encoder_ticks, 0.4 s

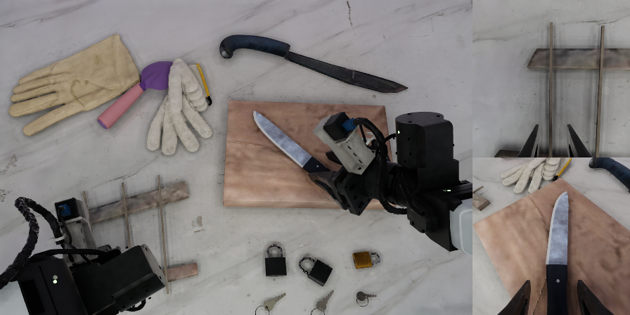R joints 12 79 29 5 -29 -26, 304 -156 68, 49 59 -64, 76 -64 -1, 48. L joints -61 66 26 -42 -34 -77, 164 201 36, 53 18 -83, 30 -95 -1, 27. Camera -1 1 723, 44 -2 -90, -1 -100 2
2183,2949,2374,2106,1721,1755,48,1356,2803,2346,1572,1659,1177,27

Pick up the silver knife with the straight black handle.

2175,2993,2334,2192,1720,1755,48,1363,2835,2302,1655,1656,1186,26
